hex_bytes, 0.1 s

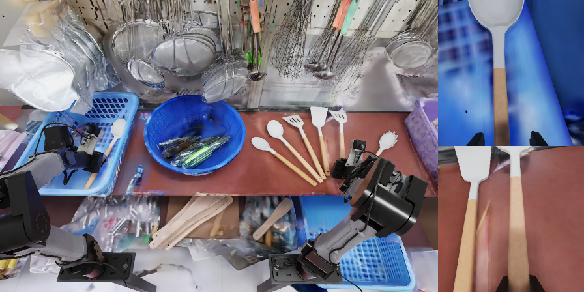R 469 793 473, 18 53 83, 98 1 -21, 18. L -408 770 463, 14 81 56, 96 4 -29, 40. Camera 825, 1 83 56, 100 -2 0

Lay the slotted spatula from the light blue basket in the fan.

800800800800800800FFF8047FE8088077FD7FF92B
